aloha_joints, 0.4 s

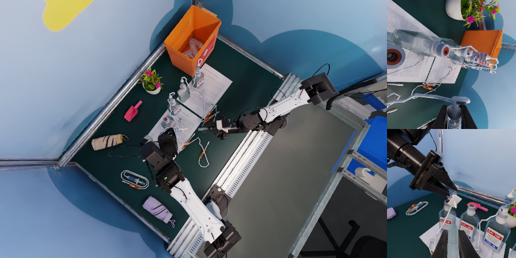R joints 62 82 33 50 21 -1, 250 36 237, 76 65 1, 65 -76 1, 10. L joints -11 83 71 -34 36 -64, 358 132 237, 44 -68 -59, 39 -44 81, 17. Camera 211 167 941, 11 -14 -98, -80 -60 0
[-0.196, 1.453, 1.243, -0.591, 0.623, -1.118, 0.19, 1.084, 1.430, 0.570, 0.877, 0.366, -0.017, 0.11]

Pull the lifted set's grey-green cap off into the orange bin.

[-0.181, 1.432, 1.231, -0.476, 0.476, -1.035, 0.00, 0.969, 1.342, 0.581, 0.754, 0.274, -0.015, 0.05]
